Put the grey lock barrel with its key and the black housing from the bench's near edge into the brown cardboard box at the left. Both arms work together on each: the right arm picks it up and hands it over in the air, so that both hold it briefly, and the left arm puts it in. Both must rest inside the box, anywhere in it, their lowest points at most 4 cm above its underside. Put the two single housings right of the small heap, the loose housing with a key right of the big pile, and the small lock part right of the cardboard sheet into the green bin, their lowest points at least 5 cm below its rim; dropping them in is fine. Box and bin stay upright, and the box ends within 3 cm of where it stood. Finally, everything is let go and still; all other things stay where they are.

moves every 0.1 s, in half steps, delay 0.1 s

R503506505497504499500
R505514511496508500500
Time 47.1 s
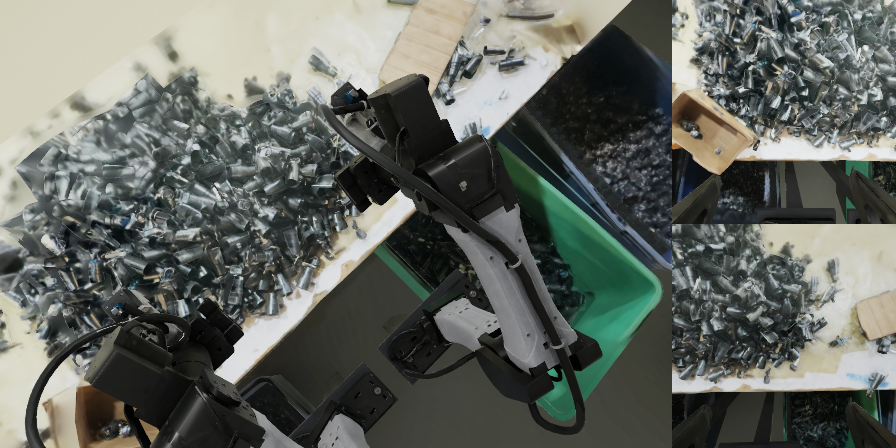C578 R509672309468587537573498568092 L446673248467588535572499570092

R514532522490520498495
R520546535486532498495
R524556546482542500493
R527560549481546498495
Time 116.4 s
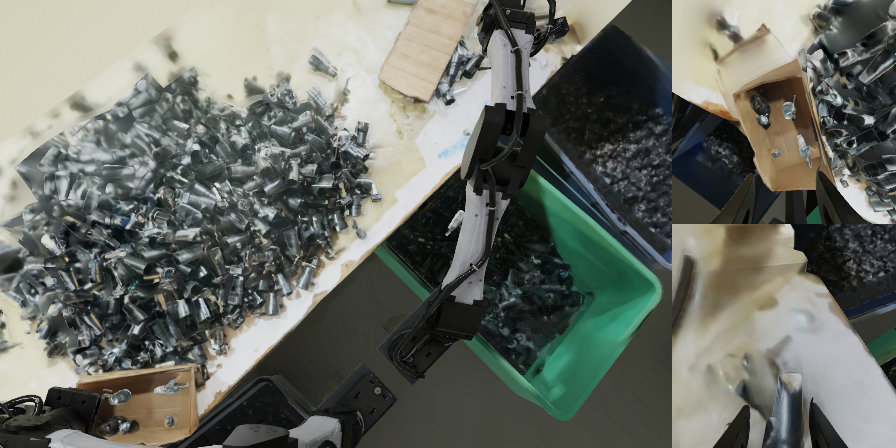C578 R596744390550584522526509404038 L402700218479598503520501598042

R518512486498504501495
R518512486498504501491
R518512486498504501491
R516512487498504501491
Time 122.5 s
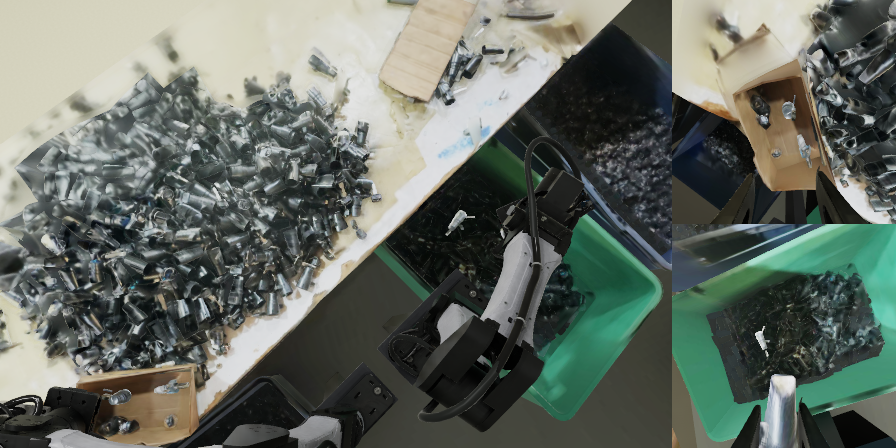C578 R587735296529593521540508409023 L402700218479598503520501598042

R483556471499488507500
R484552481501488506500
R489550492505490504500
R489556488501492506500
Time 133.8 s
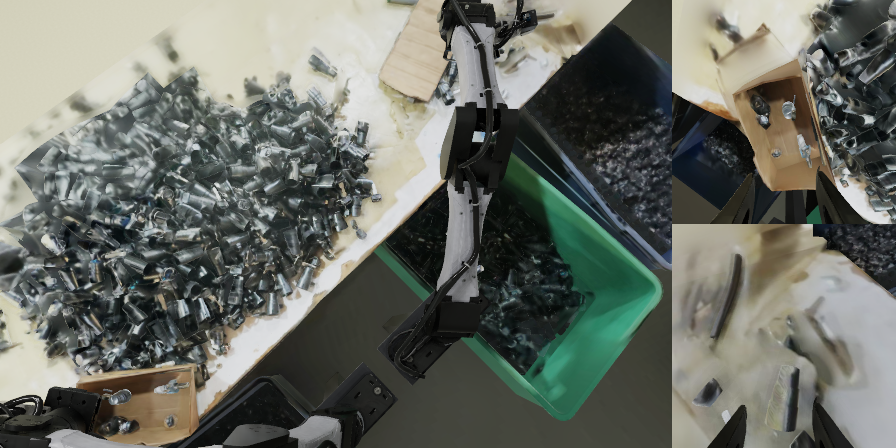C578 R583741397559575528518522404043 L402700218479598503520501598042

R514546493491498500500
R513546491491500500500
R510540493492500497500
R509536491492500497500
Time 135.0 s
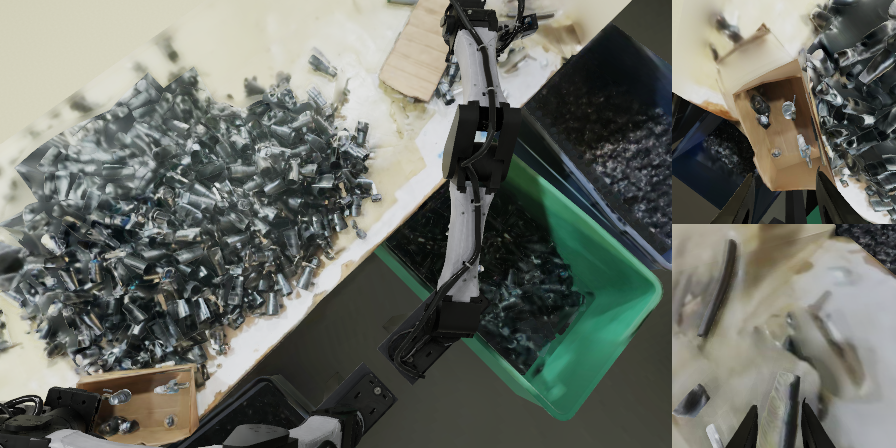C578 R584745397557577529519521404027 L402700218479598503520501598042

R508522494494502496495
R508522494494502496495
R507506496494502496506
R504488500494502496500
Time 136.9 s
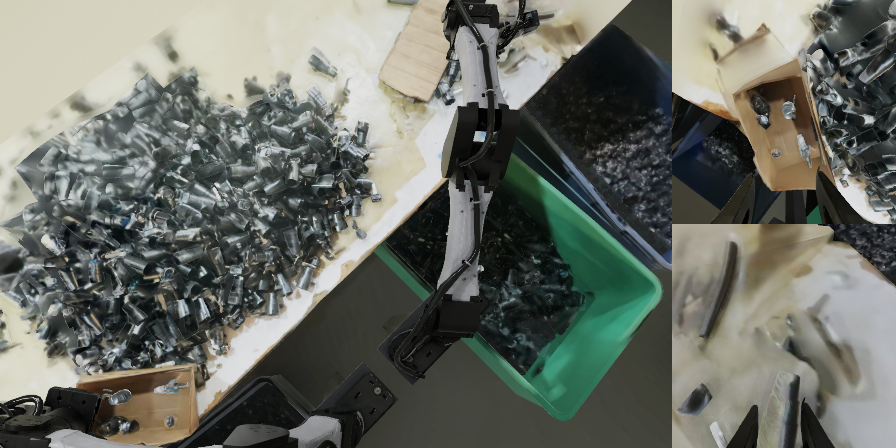C578 R584743397557578526519518404027 L402700218479598503520501598042

R512428476501500497500
R516386460
R517358442503498501500
R515346436508494503500
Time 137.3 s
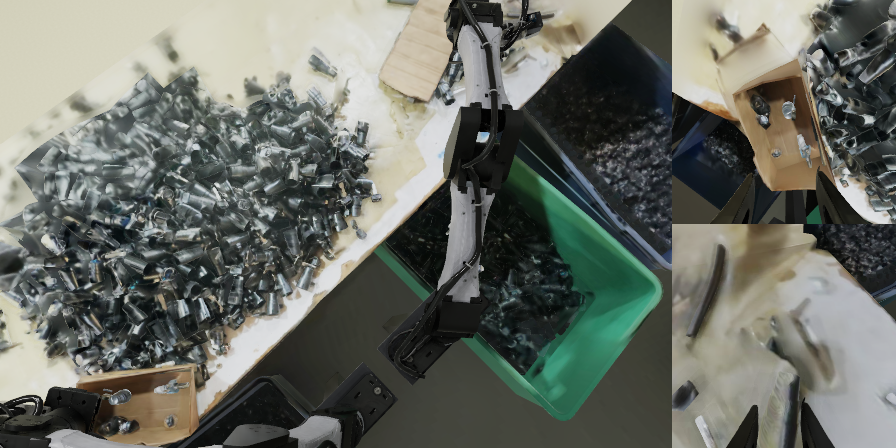C578 R585739392557579523520514403027 L402700218479598503520501598042

R505388423505490506500
R496436414501488506500
R492470419497488508500
R489490418496486509500
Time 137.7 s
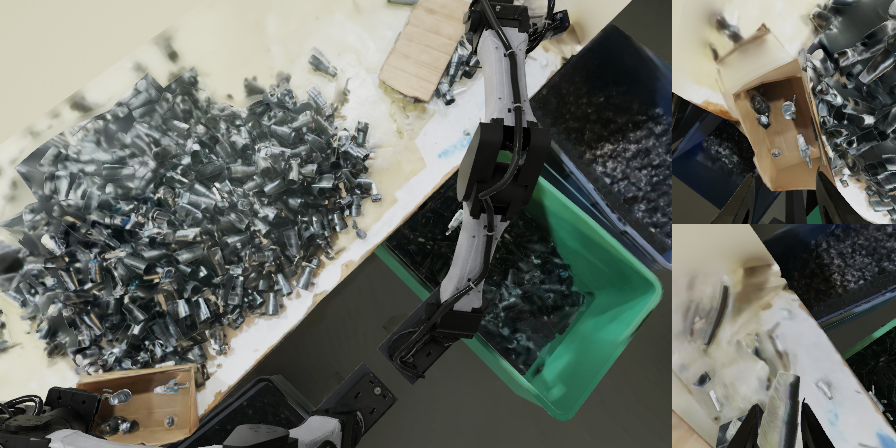C578 R587723380555579526523516404027 L402700218479598503520501598042

R489494418498486510500
R488492412498486510500
R489486434502488508500
R487488435502488508500
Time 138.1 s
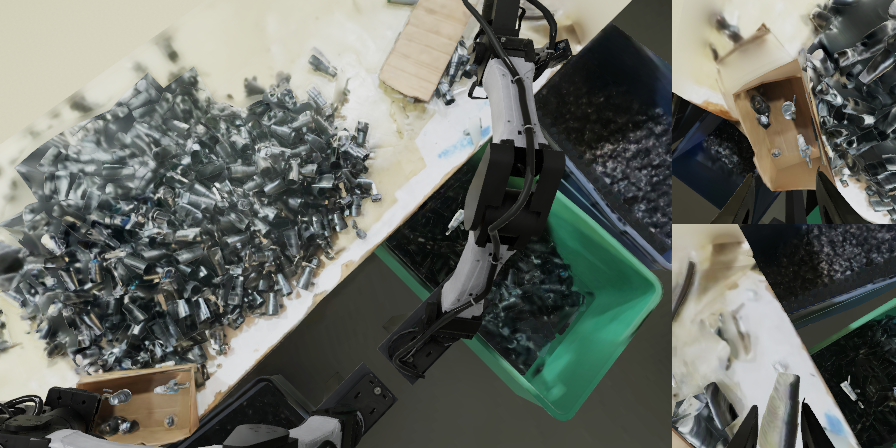C578 R585725364549583526528513405027 L402700218479598503520501598042

R488496428502486508500
R487502414498486510500
R489494434501488506500
R487494435501488506500
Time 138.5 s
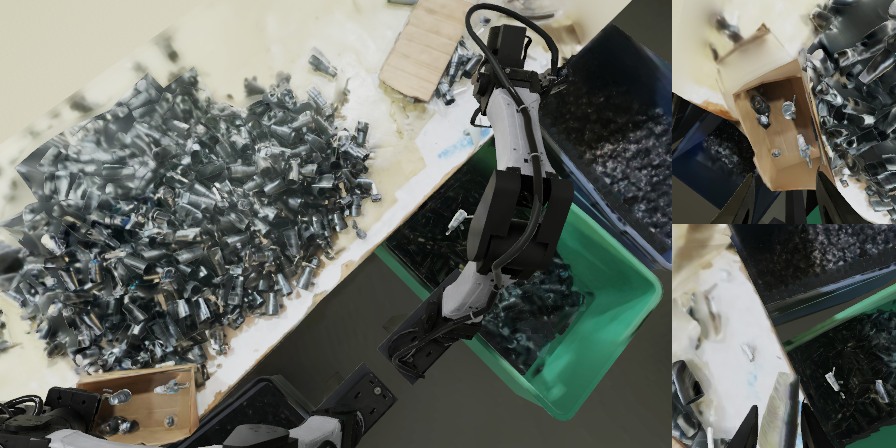C578 R584726354545585526532512406027 L402700218479598503520501598042

R486500429502486508500
R487506414498486510500
R489500436502488508500
R486502438502486508500
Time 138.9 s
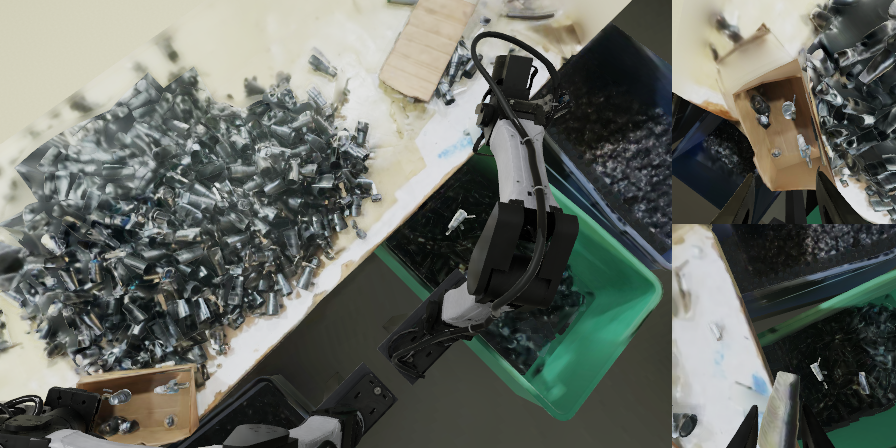C578 R583728340540588527537511408027 L402700218479598503520501598042

R484506430500486509500
R483510414498486510500
R488504437502488508500
R485506436500486509500
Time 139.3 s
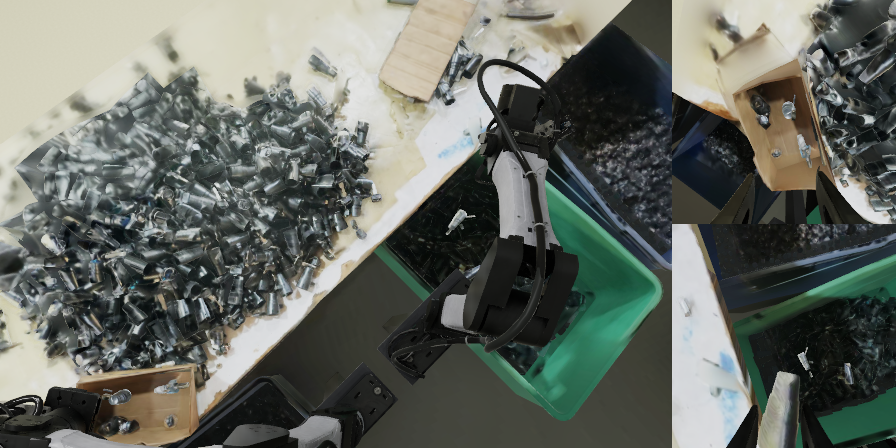C578 R582729328535589527541511409027 L402700218479598503520501598042

R483512428500484509500
R482514417498484510500
R482510435499486507500
R483520437497484508500
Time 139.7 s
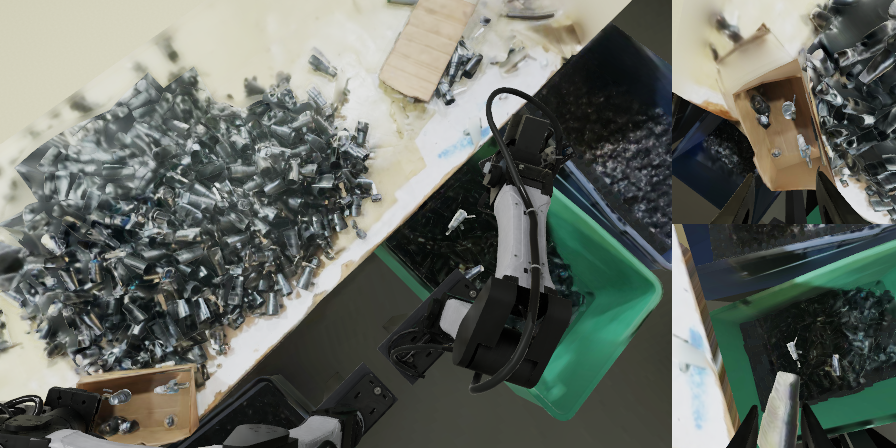C578 R581730318532591528545512411027 L402700218479598503520501598042

R483530428497484511500
R483534423497484511500
R482546435497482511500
R482560444497482511500
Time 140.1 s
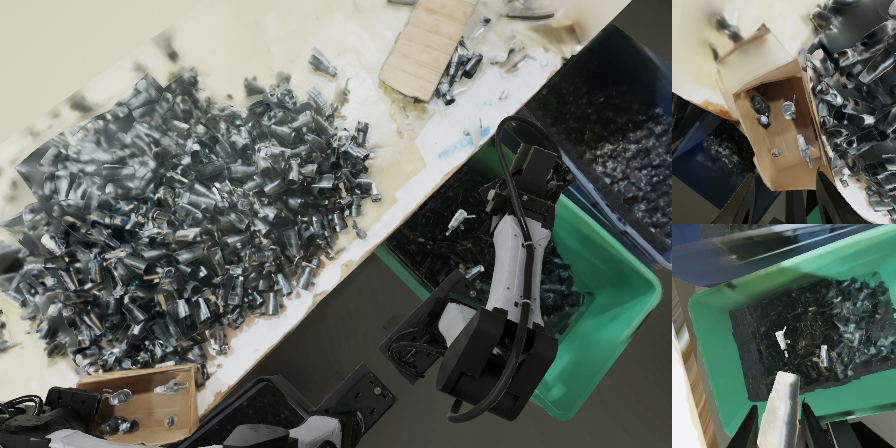C578 R580735305526593527549512413027 L402700218479598503520501598042

R484554461497484508500
R486552478499486507500
R491548491503488505500
R492552488501490506500
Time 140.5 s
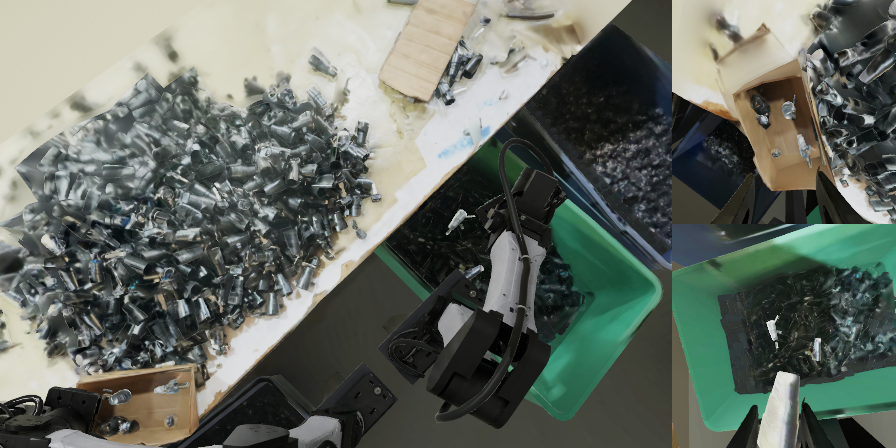C578 R580742301523593527553511416027 L402700218479598503520501598042

R488550486497492508500
R489540488499494507500
R488534490501494506500
R488528490500496504500
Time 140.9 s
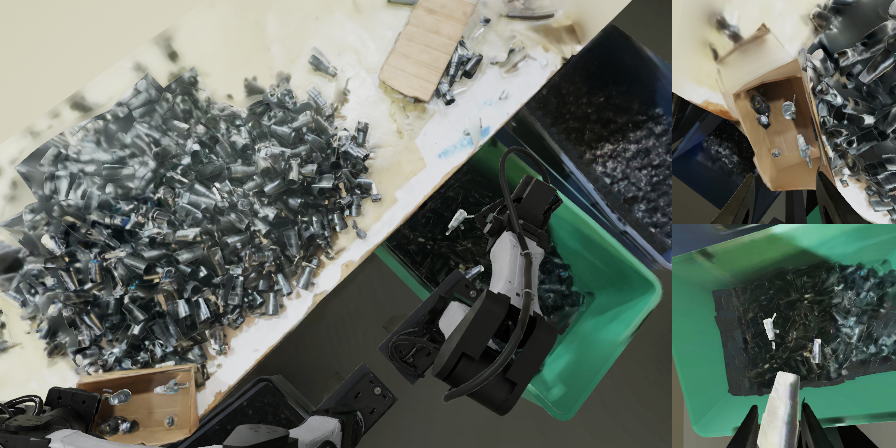C578 R581749300522594527554511417027 L402700218479598503520501598042

R489528492500496504500
R489526492500496504500
R491526491501496506500
R490524489501496506500
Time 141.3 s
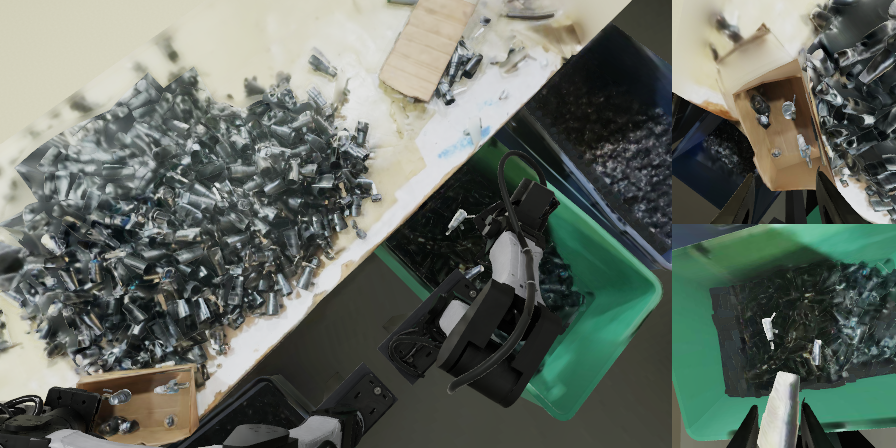C578 R581752300521594527555511417027 L402700218479598503520501598042

R489518492501498506517
R487514493500498504517
R488510495502498504509
R488508495
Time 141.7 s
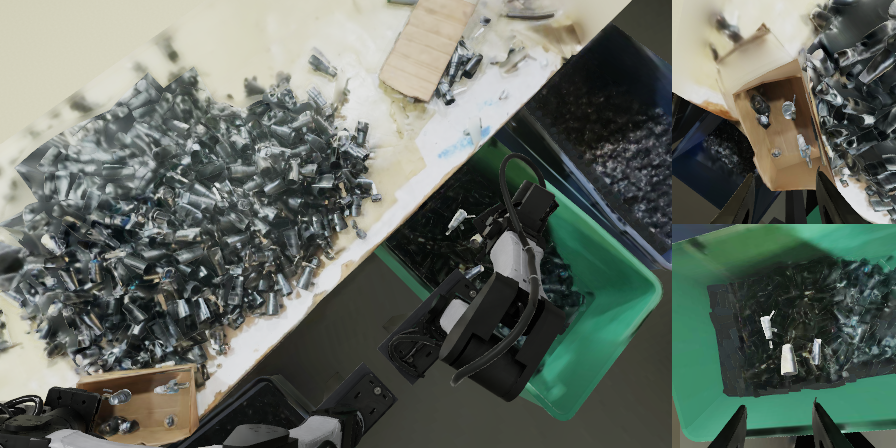C578 R581754299520594526556511418043 L402700218479598503520501598042

R487508493
R488508495
R488508495
R488508495
R488508495
R488508495
R488508495
R488508495
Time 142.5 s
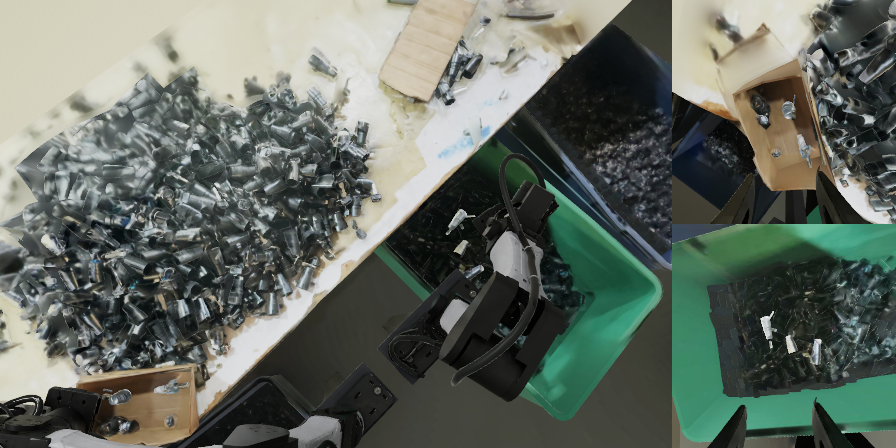C578 R581754299520594526556511418043 L402700218479598503520501598042

R489504497
R494500501
R496498502
hold
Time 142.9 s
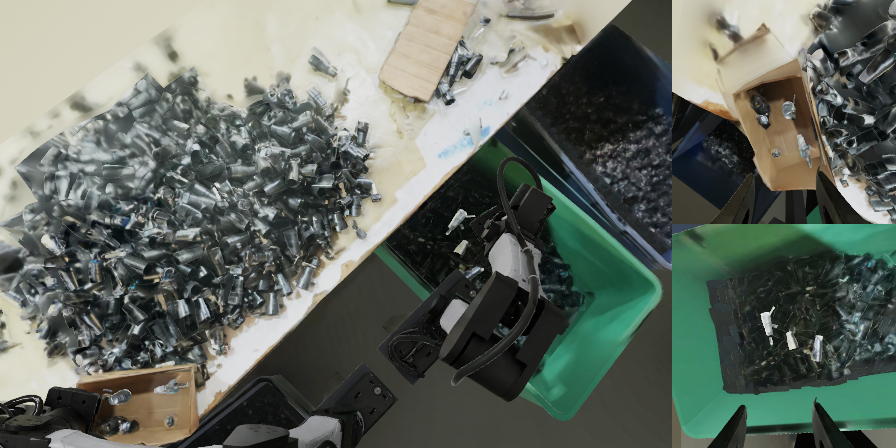C578 R580755298518595526556512418043 L403700218479598503520501598042

hold
R499496503
R499496503
hold
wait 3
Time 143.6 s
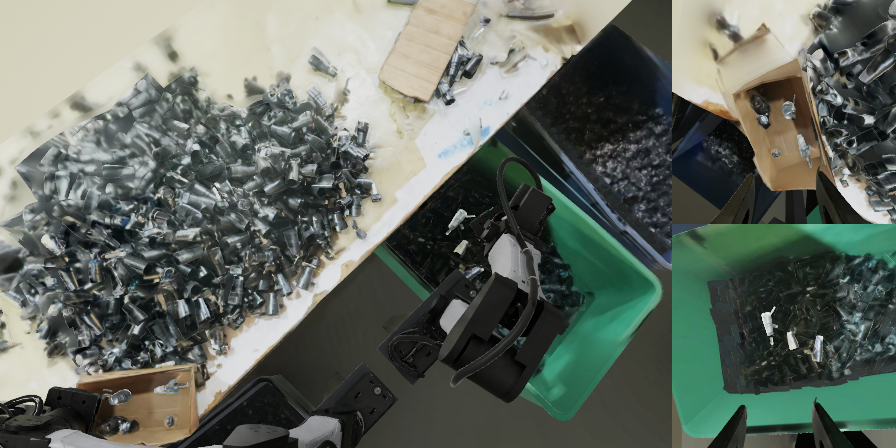C578 R580755298518595527556512418043 L403700218479598503520501598042

hold
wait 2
R502486504500498500500
R501472506501494497500
R503434519505488493500
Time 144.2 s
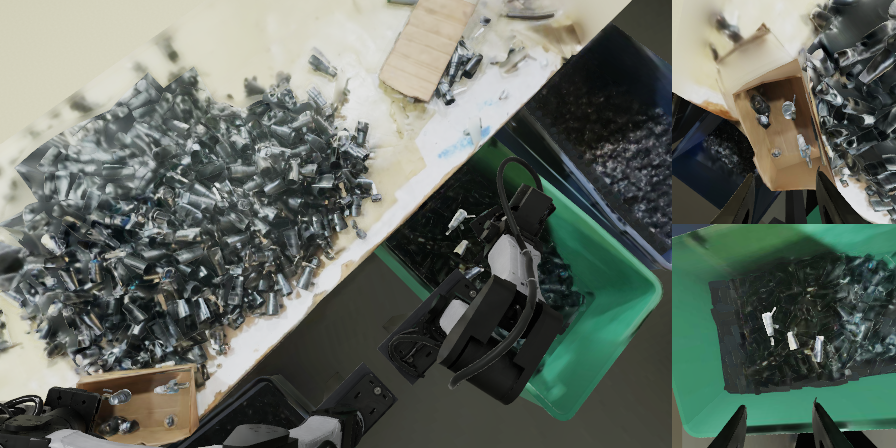C578 R579754298518595527556512418043 L403700218479598503520501598042

R508396537510480488500
R514374562516474483500
R512372575518470482500
R506402582512472485500
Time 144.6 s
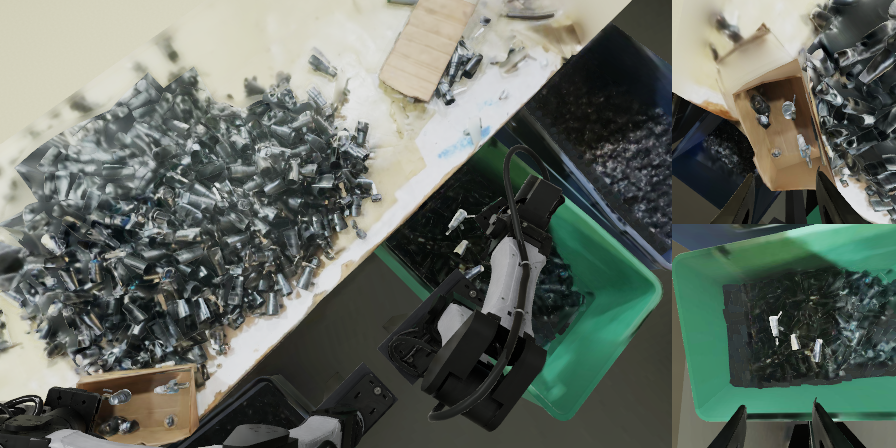C578 R579741301519593531563512423043 L403700218479598503520501598042

R504426586511474486500
R503450575506480490500
R504468577504482491500
R505474588506484490500
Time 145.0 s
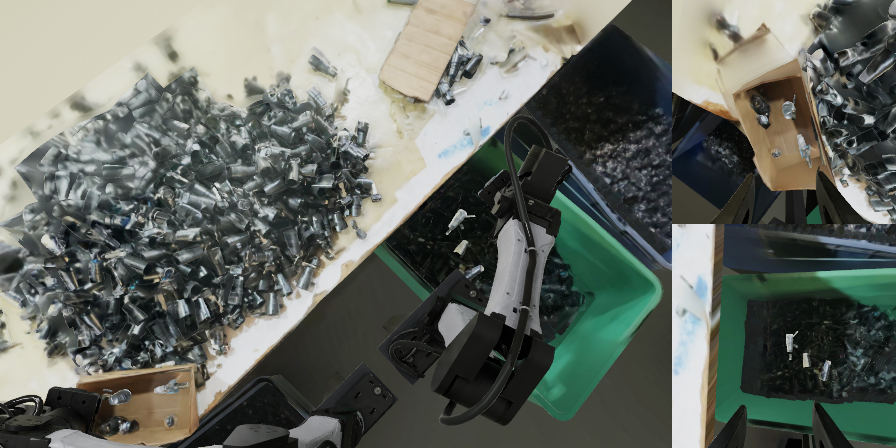C578 R579730314519590539573513433043 L403700218479598503520501598042

R506476598507484487500
R507480571505488488500
R509480570505490488500
R510480580505488488500
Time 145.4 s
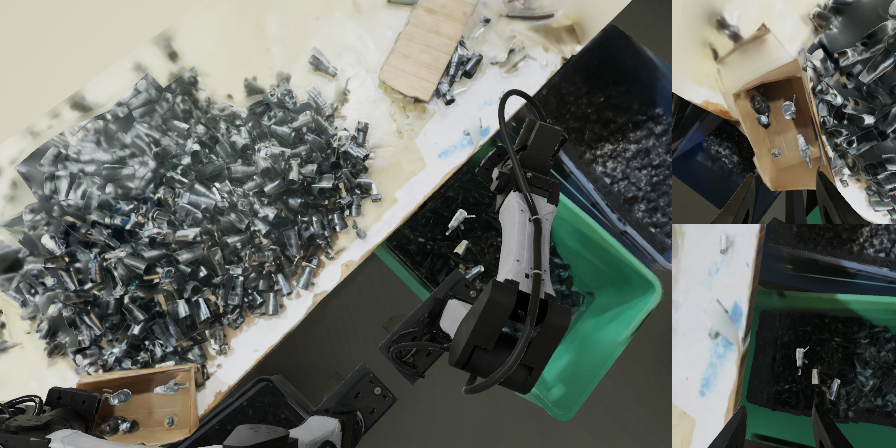C578 R579730325519589543578513439043 L403700218479598503520501598042

R508478599507486487500
R506482573505490488500
R506482573505490488500
R507482584504488487500
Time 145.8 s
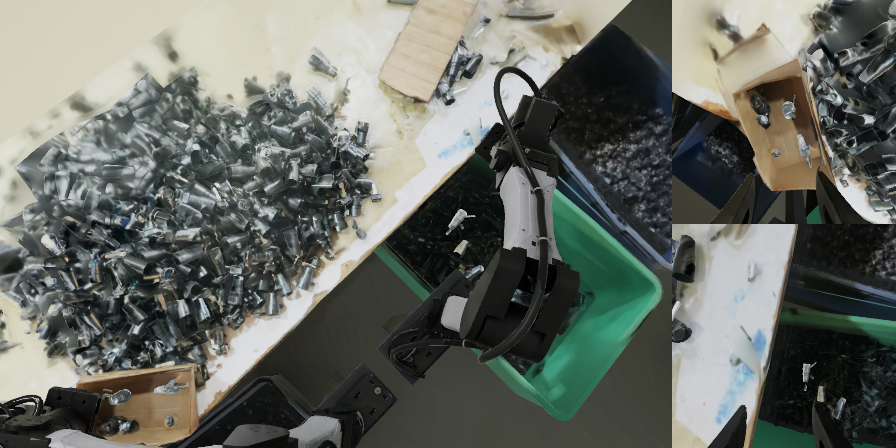C578 R579729336518587546582512444043 L403700218479598503520501598042

R507480602506486486500
R506484573505488488500
R506484573505488488500
R504484583505488488500
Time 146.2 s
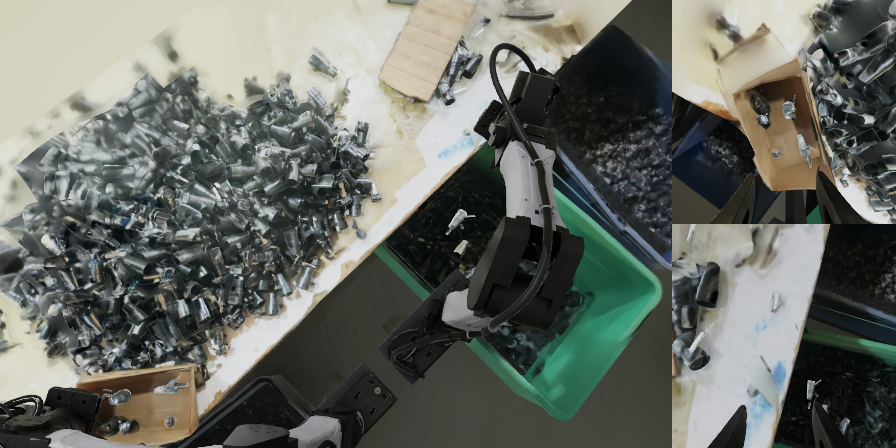C578 R579728347518585549585511449043 L403700218479598503520501598042

R503482602507486487500
R503486575505488488500
R505486576505488488500
R504484586507488487500
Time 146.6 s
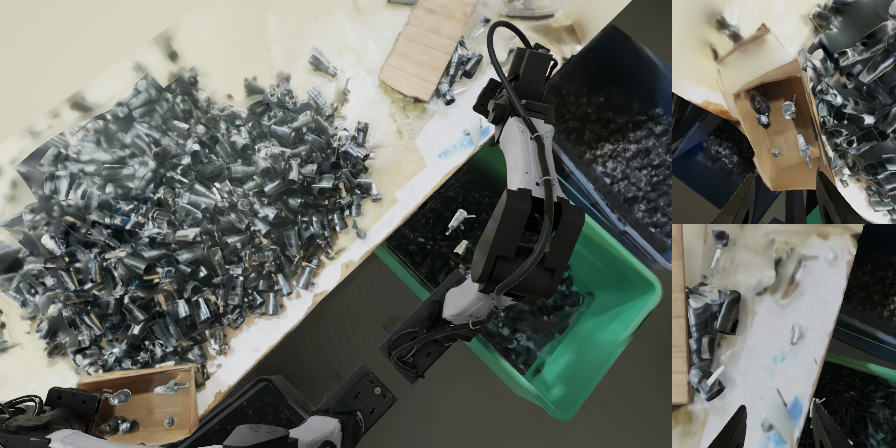C578 R579728359518584552589509455043 L403700218479598503520501598042

R503486602507484487500
R500490574503488489500
R500490574505488488500
R498488584505486488500
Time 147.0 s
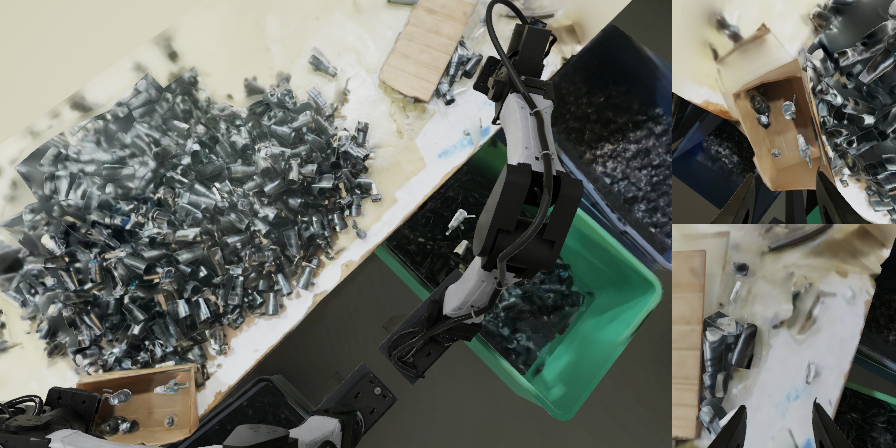C578 R580726372517581556592507461043 L403700218479598503520501598042

R498490598505484488500
R498496571502488490500
R496500567502488490500
R495498579502486490500
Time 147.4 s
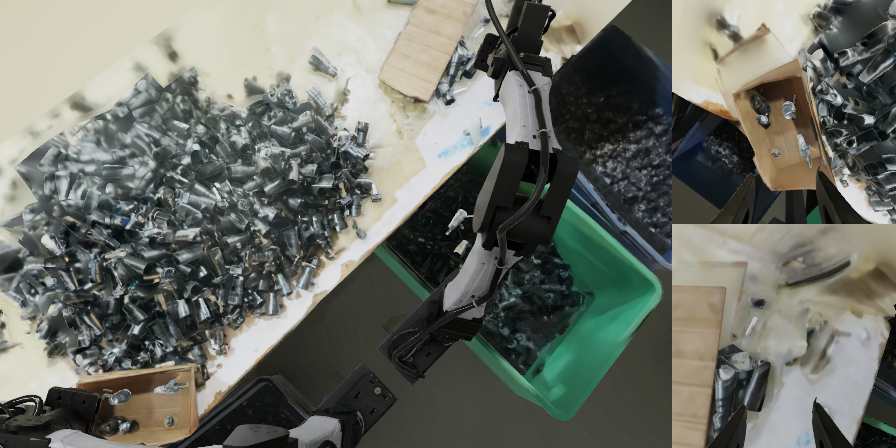C578 R580725384517579559594505466043 L403700218479598503520501598042

R495498595503484489500
R493510591503484489500
R492518581503486492500
R493520564501488493500
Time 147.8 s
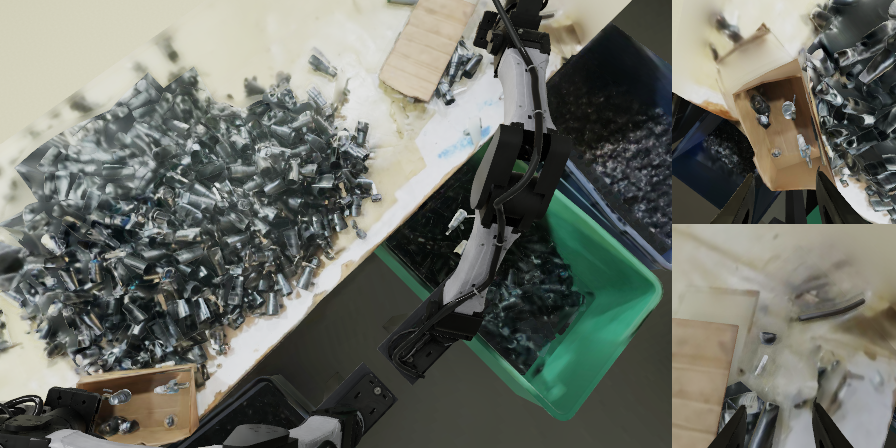C578 R581726398517576563596502472043 L403700218479598503520501598042

R494526550500490496500
R493528539500492496500
R493530530499494498500
R491528527
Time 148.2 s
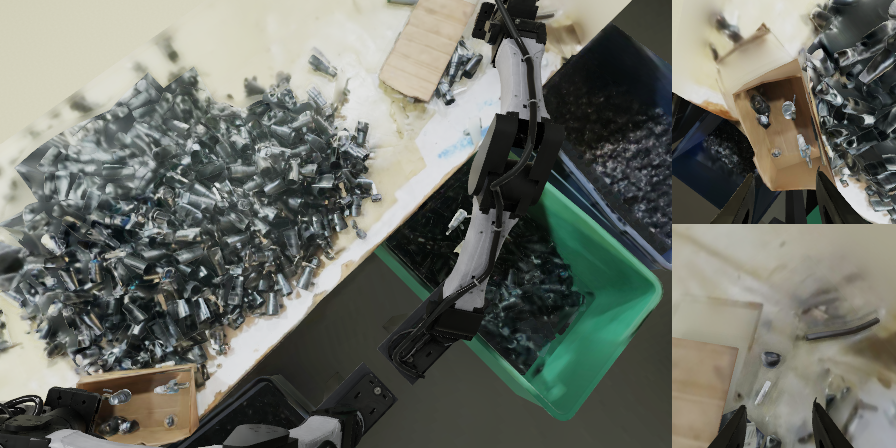C578 R581729403516576563597500475043 L403700218479598503520501598042

R491522527
R491512522
R491512522
R491512522
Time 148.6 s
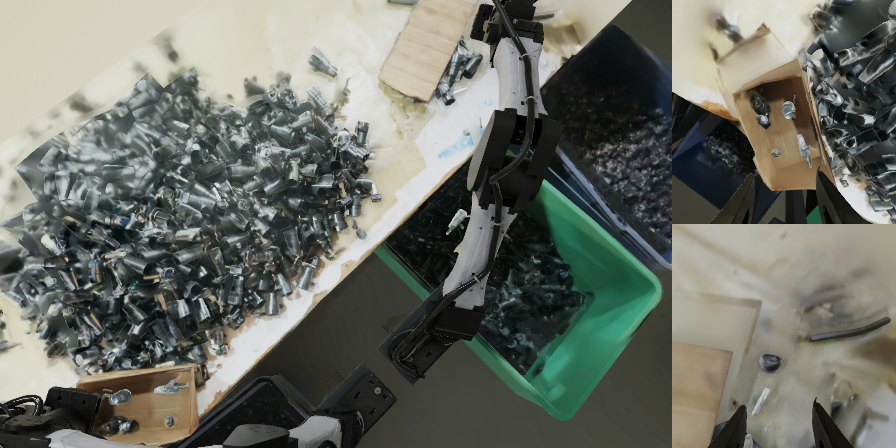C578 R582732405516576562597500475043 L403700218479598503520501598042

R492518524
R492520524
R491514522
R491508518
